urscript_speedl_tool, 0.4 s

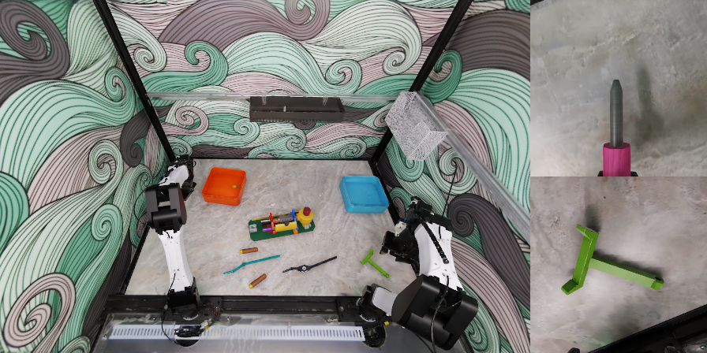R 447 762 283, 0 100 0, 87 0 -49, 50. L -385 854 591, -36 93 7, 33 5 94, 13. Camera 887, 0 76 65, 100 -1 0

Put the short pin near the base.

speedl(in_tool([0.000, 0.000, 0.000, 0.00, 0.00, 0.00]), a=5) # right
rq_move(120) # right
speedl(in_tool([-0.111, -0.066, -0.049, -0.06, 0.00, 0.12]), a=5) # left
rq_move(255) # left
